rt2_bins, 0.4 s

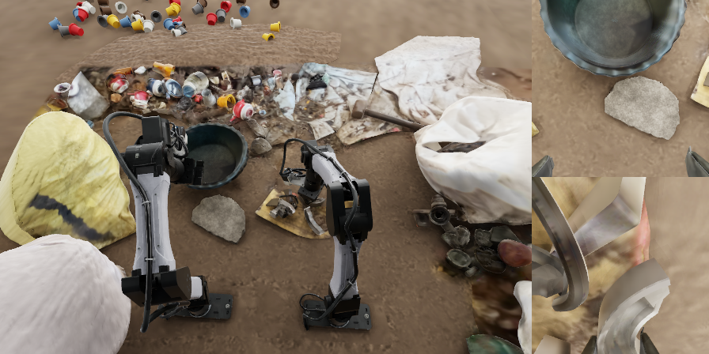R 378 -131 45, -3 -1 -100, 90 -44 -3, 27. L 280 253 306, 47 0 -88, 1 -100 1, 92. Camera -164 -3 964, 56 3 -82, 7 -100 0

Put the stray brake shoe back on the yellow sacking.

0 116 116 124 128 130 156 200 128 128 128 128 128 128 0
